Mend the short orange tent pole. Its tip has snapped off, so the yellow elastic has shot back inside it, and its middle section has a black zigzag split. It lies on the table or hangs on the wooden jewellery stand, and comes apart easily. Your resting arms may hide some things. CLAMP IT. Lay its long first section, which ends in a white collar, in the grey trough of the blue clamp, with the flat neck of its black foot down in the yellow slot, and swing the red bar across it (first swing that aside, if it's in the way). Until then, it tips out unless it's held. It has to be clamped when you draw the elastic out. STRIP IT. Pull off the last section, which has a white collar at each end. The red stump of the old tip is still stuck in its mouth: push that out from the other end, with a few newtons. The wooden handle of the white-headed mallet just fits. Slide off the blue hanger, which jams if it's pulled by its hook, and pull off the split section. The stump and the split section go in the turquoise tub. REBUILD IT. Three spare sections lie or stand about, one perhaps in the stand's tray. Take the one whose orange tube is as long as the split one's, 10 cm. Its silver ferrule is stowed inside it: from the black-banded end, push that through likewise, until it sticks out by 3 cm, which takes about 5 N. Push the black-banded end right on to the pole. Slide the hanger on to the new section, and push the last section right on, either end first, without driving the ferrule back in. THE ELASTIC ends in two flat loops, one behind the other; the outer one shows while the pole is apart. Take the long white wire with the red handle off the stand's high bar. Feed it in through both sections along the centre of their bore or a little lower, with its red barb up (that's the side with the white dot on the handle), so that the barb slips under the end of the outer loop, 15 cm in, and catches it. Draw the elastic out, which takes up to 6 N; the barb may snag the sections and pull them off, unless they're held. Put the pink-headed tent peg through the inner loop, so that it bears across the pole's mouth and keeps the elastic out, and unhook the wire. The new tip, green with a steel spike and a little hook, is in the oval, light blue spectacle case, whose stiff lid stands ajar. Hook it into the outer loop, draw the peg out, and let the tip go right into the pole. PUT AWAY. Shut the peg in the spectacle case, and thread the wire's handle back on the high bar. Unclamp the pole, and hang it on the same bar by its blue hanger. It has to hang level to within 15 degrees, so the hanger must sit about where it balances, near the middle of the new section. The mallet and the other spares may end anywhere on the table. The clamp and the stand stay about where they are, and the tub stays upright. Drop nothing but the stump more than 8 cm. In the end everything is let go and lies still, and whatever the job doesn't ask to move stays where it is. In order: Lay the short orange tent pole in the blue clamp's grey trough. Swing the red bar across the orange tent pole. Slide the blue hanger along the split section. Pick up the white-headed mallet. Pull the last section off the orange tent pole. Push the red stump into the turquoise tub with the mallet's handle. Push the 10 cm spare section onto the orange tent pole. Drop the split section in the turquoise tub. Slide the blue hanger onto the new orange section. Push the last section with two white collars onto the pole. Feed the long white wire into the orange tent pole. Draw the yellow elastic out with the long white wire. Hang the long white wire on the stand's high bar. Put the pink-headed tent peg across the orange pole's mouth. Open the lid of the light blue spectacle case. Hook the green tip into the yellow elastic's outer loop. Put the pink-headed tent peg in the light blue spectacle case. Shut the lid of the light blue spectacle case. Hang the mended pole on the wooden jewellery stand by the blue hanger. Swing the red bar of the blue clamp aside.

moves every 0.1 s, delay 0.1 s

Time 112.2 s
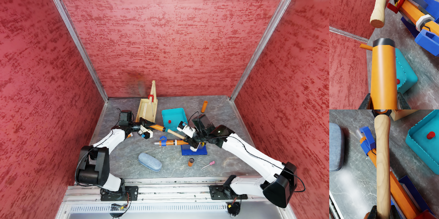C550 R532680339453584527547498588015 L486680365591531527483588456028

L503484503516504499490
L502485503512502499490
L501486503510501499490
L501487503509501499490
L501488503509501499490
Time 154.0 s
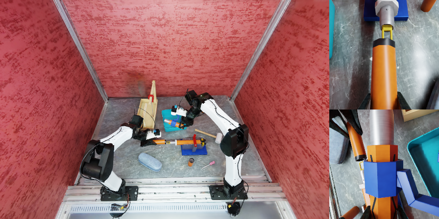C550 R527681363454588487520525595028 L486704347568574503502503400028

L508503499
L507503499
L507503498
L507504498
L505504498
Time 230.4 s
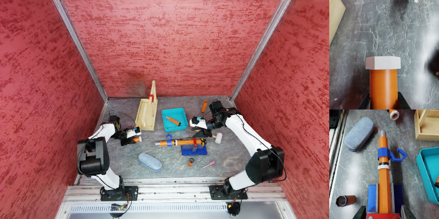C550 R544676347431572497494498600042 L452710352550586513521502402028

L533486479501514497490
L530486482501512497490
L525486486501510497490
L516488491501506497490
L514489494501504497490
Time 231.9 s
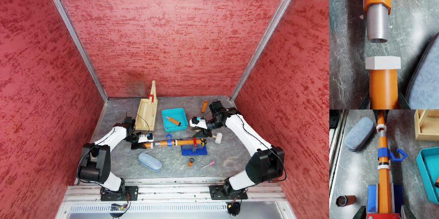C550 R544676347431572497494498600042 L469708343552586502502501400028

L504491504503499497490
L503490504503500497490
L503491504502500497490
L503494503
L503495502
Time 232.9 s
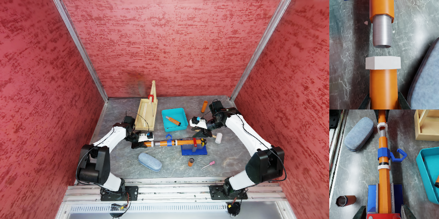C550 R544676347431572497494498600042 L470706344554584504503503400028

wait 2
L502500499
L504500500
L505500500500499501490
L507500500
L506500501
L503501503
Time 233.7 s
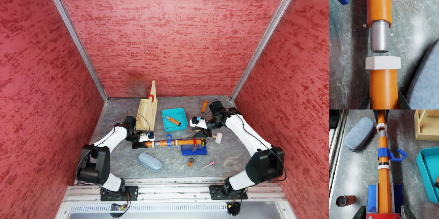C550 R544676347431572497494498600042 L472705343554584503503502400028

L501501504
L500501504
L500501503
L500501503
L500501503
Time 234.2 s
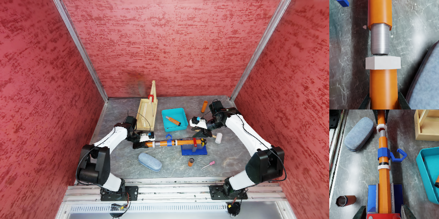C550 R544676347431572497494498600042 L472705344554584504504502400028

L500501502
L499502501
L498502501
L498501500
L499501499
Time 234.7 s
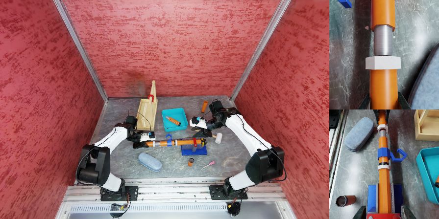C550 R544676347431572497494498600042 L473705344554584505504503400028

hold
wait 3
L502501499
L503501499
L503501499499501500490
L503501500
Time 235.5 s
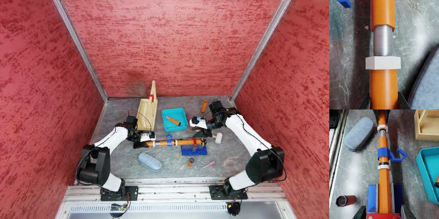C550 R544676347431572497494498600042 L473705344553584505503503400028

L503501501500501500490
L504501501500502500490
L504501502
L504501502
L504500502
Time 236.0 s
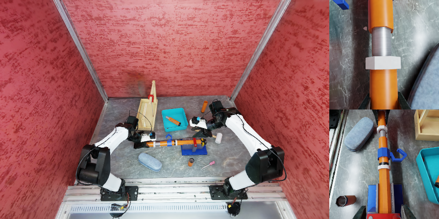C550 R544676347431572497494498600042 L474706344553585504502504400028

L503500502
L503500502
L503500502
L502501502
L502501501
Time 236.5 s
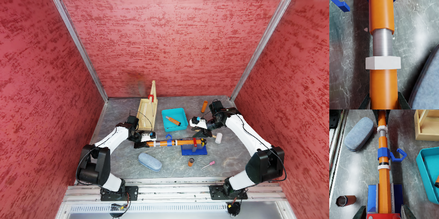C550 R544676347431572497494498600042 L474705344553585505502504400028

hold
hold
hold
hold
L501500499499500498490
L501499500499499497490
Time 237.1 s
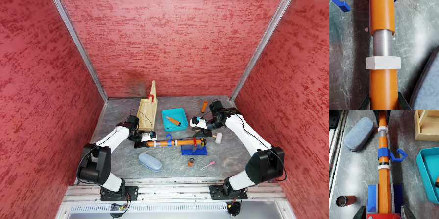C550 R544676347431572497494498600042 L474706345553585504502504400028

L503499500
L504498500
L506499499
L507498500
L509499500501500498490
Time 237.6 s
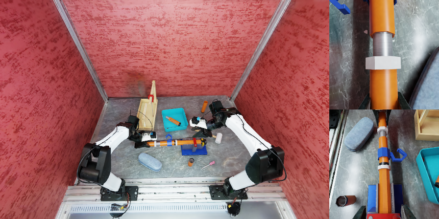C550 R544676347431572497494498600042 L475705344554584503502502400028

L510499500501501497490
L510499501501501496490
L512499500501500496490
L513498499501499496490
L511499498500499496490
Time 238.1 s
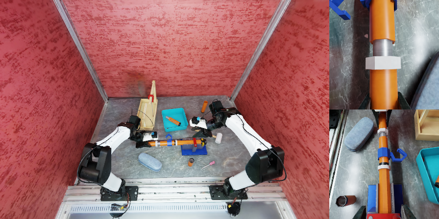C550 R544676347431572497494498600042 L478705345555583504502503400028

L510499498500499498490
L510499497500499500490
L511499498500501500490
L511499499
L510498500
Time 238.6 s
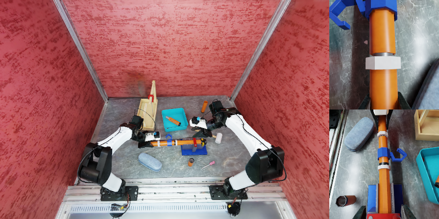C550 R544676347431572497494498600042 L481705344555583504503503400028

L511498500501501498490
L508498500
L508498500501501498490
L506500500
L503502500501501499490
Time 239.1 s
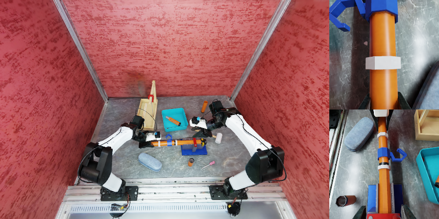C550 R544676347431572497494498600042 L481705344555584504503502400028

L502503500501500500490
L502503500
L502503500
L502503500
L502502500
L502502500
L502502500
L500500500
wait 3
L499500500
L498500500
L498500500500500500522
L498499500500500500522
L498500500500500500520
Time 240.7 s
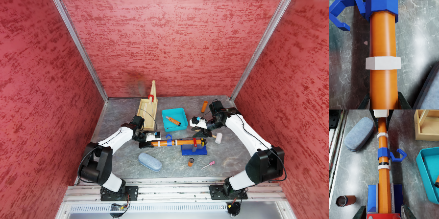C550 R544676347431572497494498600042 L482705345555583505503503400048

L497500499
L496501498
L496501497
L492486498
L488472498
L488463502502496498500
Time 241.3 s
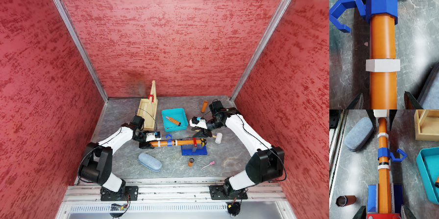C550 R544676347431572497494498600042 L481704344554584503503501400049

L489458508506492495500
L492466510508487492500
L495474514508482490500
L497480517509479488500
L498483520510477487500
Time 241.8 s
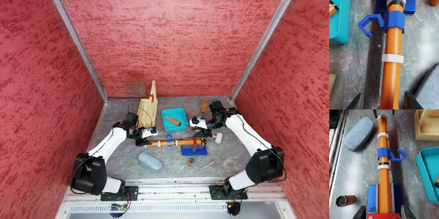C550 R544676347431572497494498600042 L478694346560578518518510402049

L499480525512477486500
L500476528514477486500
L500474530515476486500
L498474531515475486500
L497474533515474486500
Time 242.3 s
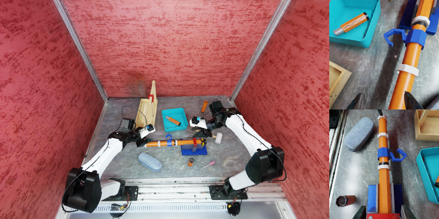C550 R544676347431572497494498600042 L478690351563565542544515411049

L495473534516473486500
L495471534517473487500
L494469534517472486500
L493466534518472486500
L492465534518471485500
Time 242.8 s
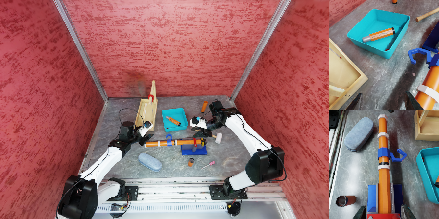C550 R544676347431572497494498600042 L478687357556551565568517428049

L490464533519471485500
L489463532519470485500
L487462532520470484500
L486463531519469484500
L485466531518469484500
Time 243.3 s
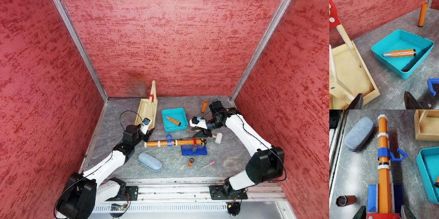C550 R544676347431572497494498600042 L479681364542533585586515451049

L484465529518469483500
L483465528518469483500
L482466527518470483500
L481469531517474485500
L482469536516477486500
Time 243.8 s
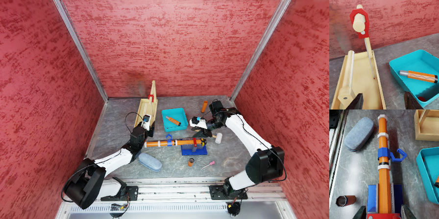C550 R544676347431572497494498600042 L479680373520519596597509478049

L486470542514483489500
L491471545513487490500
L491475544511490492500
L491480539509492494500
L493482532508494495500
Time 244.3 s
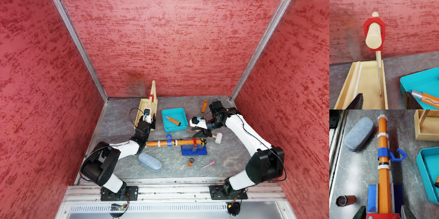C550 R544676347431572497494498600042 L478679388511512599599505489049

L494482521508495495500
L495483518507496496500
L495484517507496496500
L494484519507496496500
L494485518507496496500
